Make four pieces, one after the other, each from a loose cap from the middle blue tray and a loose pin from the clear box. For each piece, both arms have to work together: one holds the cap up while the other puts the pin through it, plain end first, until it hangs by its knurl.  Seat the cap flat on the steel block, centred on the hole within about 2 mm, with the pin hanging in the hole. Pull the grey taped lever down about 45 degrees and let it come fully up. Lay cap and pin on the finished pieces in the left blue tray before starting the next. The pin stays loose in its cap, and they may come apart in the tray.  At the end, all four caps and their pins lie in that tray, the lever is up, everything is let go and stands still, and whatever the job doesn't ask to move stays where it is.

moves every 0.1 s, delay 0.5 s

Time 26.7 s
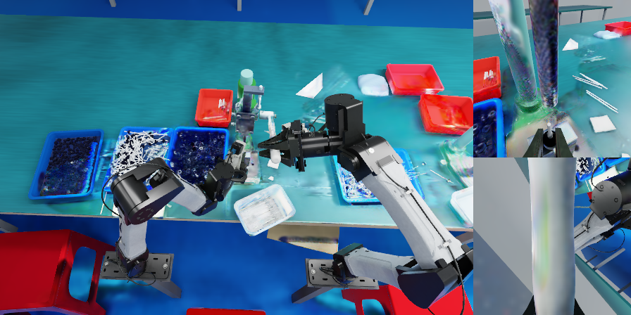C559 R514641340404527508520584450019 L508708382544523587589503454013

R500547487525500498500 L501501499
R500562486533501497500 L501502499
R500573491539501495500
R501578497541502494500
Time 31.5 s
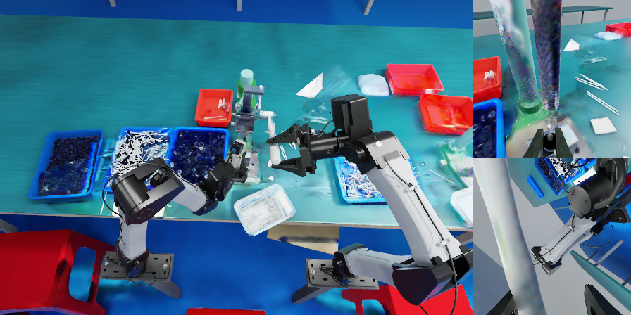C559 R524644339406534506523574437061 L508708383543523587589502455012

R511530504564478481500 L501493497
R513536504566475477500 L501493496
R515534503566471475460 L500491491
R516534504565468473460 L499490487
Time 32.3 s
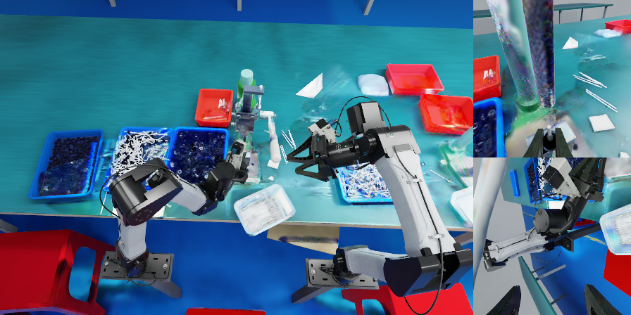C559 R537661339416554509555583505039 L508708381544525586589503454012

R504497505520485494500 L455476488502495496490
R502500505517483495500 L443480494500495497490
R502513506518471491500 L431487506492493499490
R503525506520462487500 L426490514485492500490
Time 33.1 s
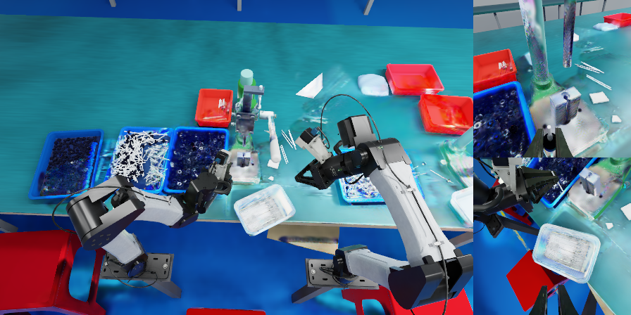C559 R543679340436576507557541572012 L485706371538537585590506457012

R499538510524448484500 L436479535476494499490
R492537511522453486500 L434487535474495502490
R477534509517463489500 L430490537474496505490
R466532507513472491500 L426491539475496507490
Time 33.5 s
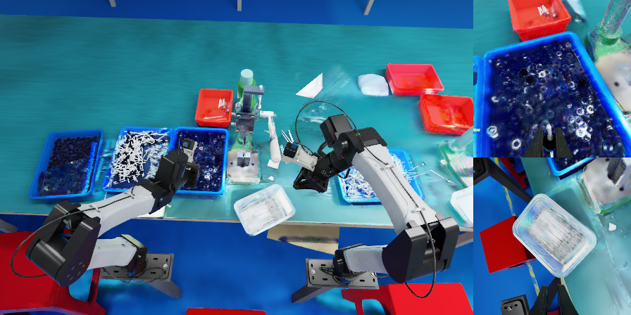C559 R544692340450586491524524594012 L458711375521569569596501470012

R462527506510481494500 L428497537480497508490
R463522505507487496500 L430504533484498508490
R474511507505493498500 L443513523491500508490
R482503508505497500500 L452520518497501507490
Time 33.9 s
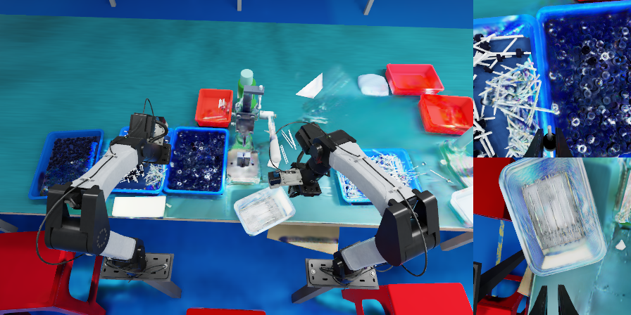C559 R541707340472595486476507597012 L435710383511593536599494485012

R486494512505500503500 L467520511501501506490
R487491512505501504500 L476517512503501505490
R488490511504502504500 L484510507503501505490
R488490511504502505500 L488510502500501504490
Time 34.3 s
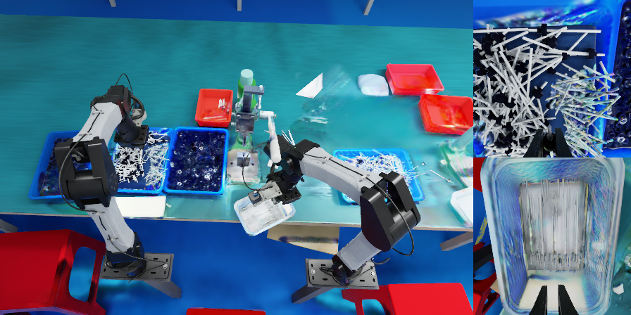C559 R531718339484598485456507590012 L415714392506599510600495492013

R488490512504502505500 L489508500499500504490
R488490512504501505500 L489506501500500504490
R490490510504501505500 L489504501500499504490
R491492508503501504500 L489504501500499503490
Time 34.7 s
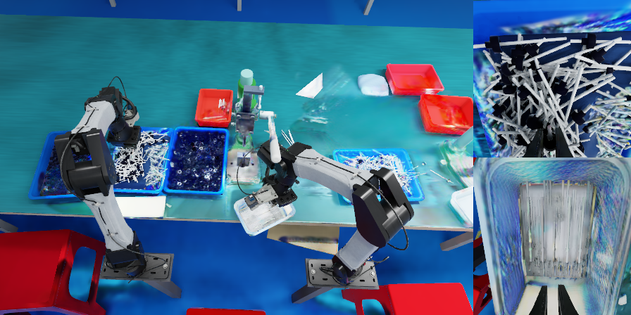C559 R530719339486598486456507589012 L409719395504599511599497490013

R495494504 L489503501500499503490
R496495502 L490503502500499503490
R498497501 L491503502501500503490
R499498500 L495501502
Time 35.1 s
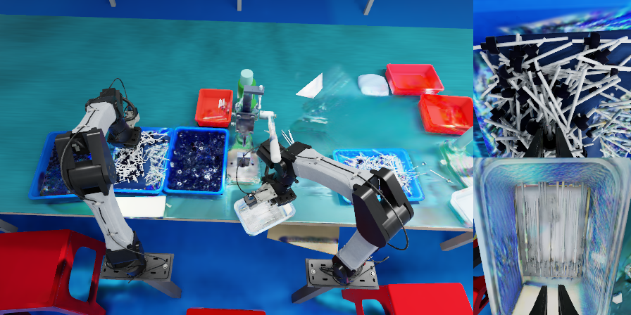C559 R528718341484598489456503590012 L409721394504599510599497490013

R499498500 L497500500
R499498500
R499498500
hold
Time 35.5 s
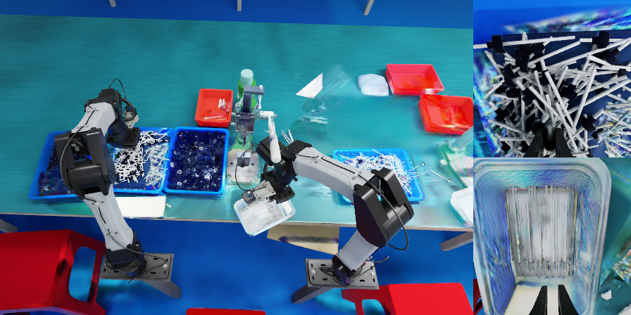C559 R528717342483598490457502590012 L407721395503599511600499490013

hold
hold
hold
L500499500500500500518
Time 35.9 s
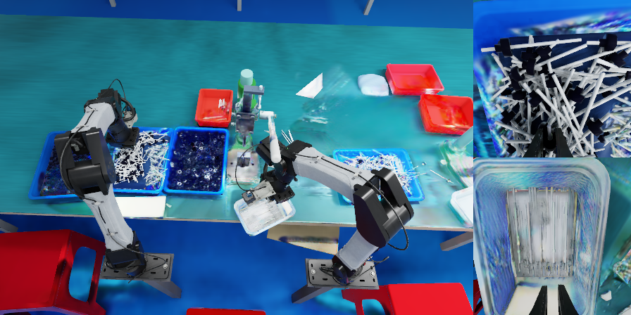C559 R527717342482598489457502590012 L406721395501599511599500490013

L500499500500500500518
L500499500500500500513
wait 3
L500495500
L500491500
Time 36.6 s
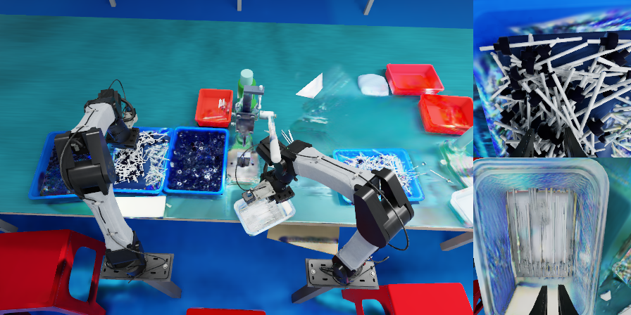C559 R527717342482598490457501590012 L406722395501599511599500490029

R500504500501500499500 L507480501504499500500
R500508501501500498500 L514469505508499500500
R500519499502500495500 L537467508520499500500
R502529497502500491500 L560470509530498500500
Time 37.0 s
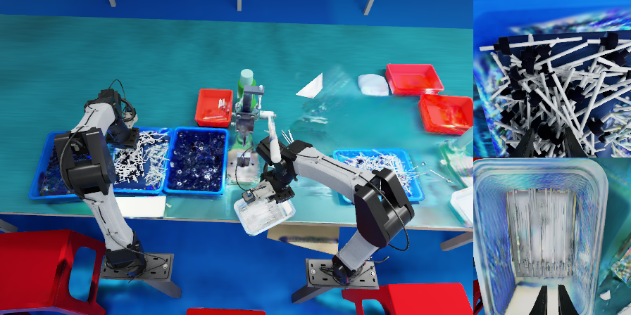C559 R527717342482598490457501590012 L406722395501599511599500490029

R506536494501501489500 L584481505536499498500
R512541491499501487500 L592491501537497496500
R514534492498502488500 L590499497536495495500
R513527492498501490500 L586503495535493495500
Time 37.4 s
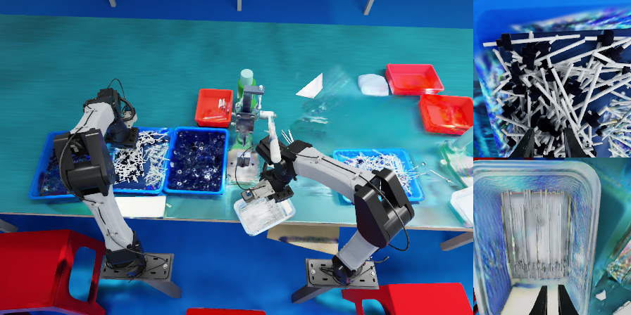C559 R525717344479598493457497590012 L408718395500598518600502491029

R512521493498501491500 L570508496530491495500
R513519492497501492500 L554513496525490496500
R513518492497501492500 L528525500514490498500
R512518492496501493500 L511536500504491501500
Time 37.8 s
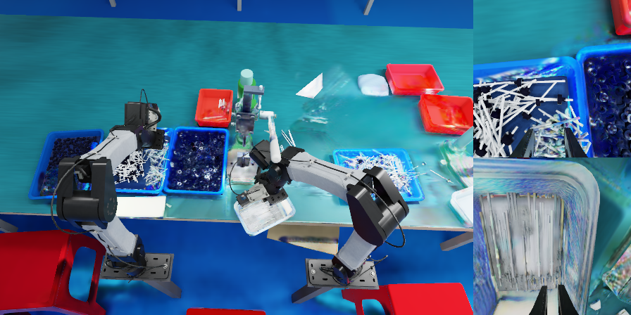C559 R524723344483599497456495590012 L439713399506577563599504486029

R512518492496500493500 L501528501500493501500
R510515493497500494500 L500518501500496500500
R506508496499500496500 L503508499
R503503498 L504505498
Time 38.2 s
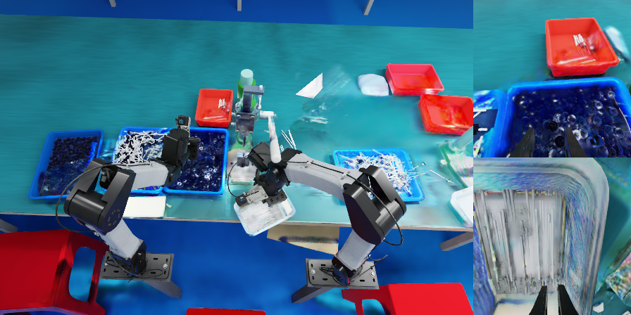C559 R524724344485599498457495590012 L462715399509550586599502488029

L504503497
L505503498
L505502498
L505502498
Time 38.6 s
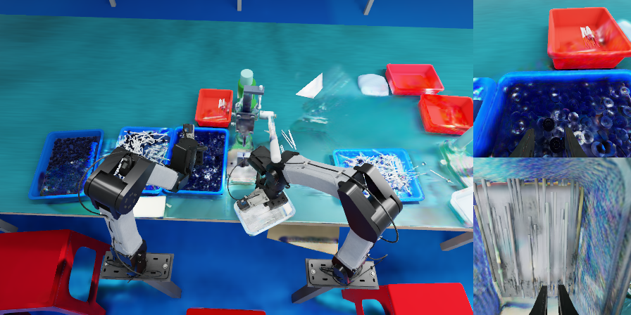C559 R526728342490599495457500590012 L461722400504549587600504494029

L505502498
L503502498
L501501499
L501500499
hold
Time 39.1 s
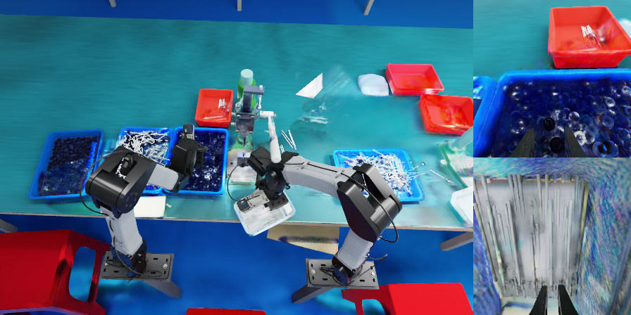C559 R527728342491599495457500590012 L461722400503550587600503494029

hold
hold
hold
L500501500
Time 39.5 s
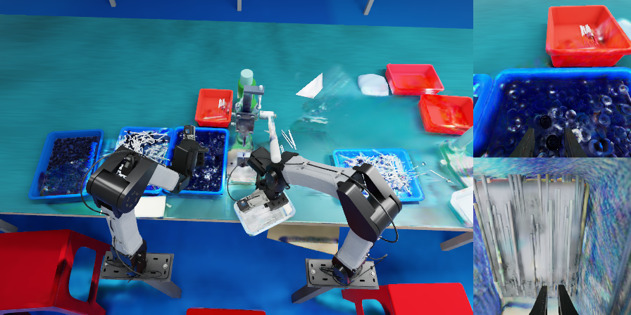C559 R527728342491599495457500590012 L462723400504550587600503494029

R500501499 L501502499
R499504499 L501505499
R499507499 L502508498
R498509500 L501511498
R498508501 L501511499
R498506501 L500509500
R497503501 L500507500
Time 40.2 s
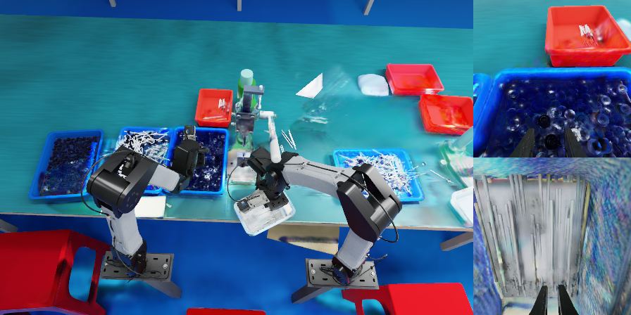C559 R527729342491599495457501590012 L462723400504549587600503494029

R497502502 L500504500
R498502502 L500502500
R498502501
R498502501
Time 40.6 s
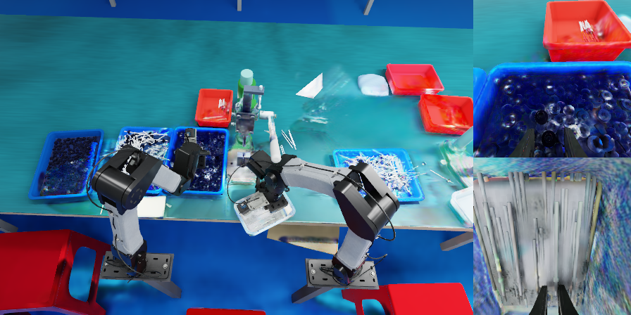C559 R527731341492600494457502590012 L463726399504550587600503494029

R498502501
R498502501
R498502501
R498502501
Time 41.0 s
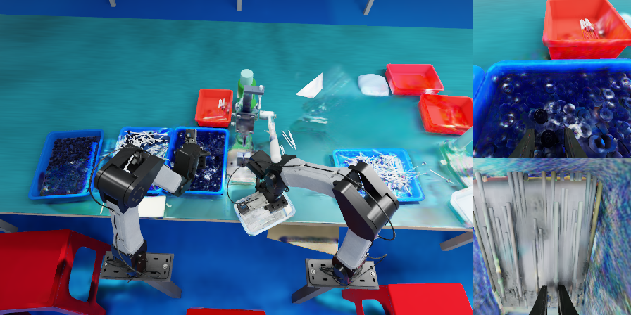C559 R527731341492600495457501590012 L463727399504549587600502494029

R498502501
R498502501
R498502501
R498502501
R498502501
R498502501499500501488 L500501499500500500470
R499502501499500501488 L500501499500500500470
R499502501 L499501499500499500488
R499502501 L499501499500500500488
R499502501 L499501499500500500488
R499502501
R499502501
R499497501 L500500500
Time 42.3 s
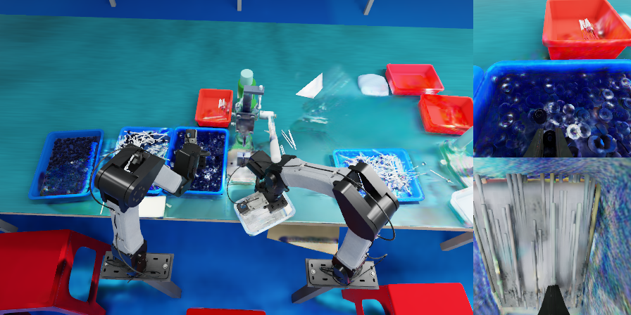C559 R527731341491599495457501590002 L463727399504549587600502494013

R500493501
R501476502498501504499 L500492500
R503460503496501507499 L500484499
R501448507495510516499 L505464494504507503490
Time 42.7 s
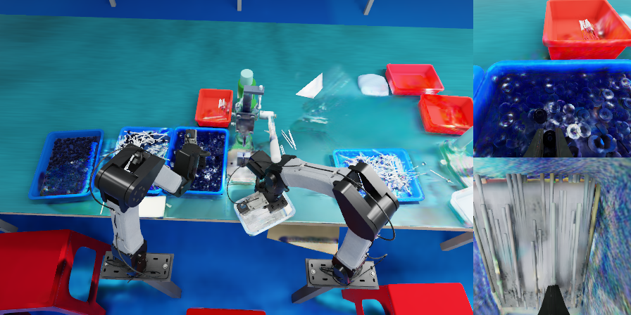C559 R526731341491599495457501590002 L463727399504549587600502494013

R498441514496518524499 L511446490508514506490
R502449511493530528499 L525433485515526509490
R505459507490539529499 L537429480519535513490
R509468501486545529499 L545448478517538515490
R509472498483548529499 L550462479515537516490
R505471497477548527499 L553474480514535516490
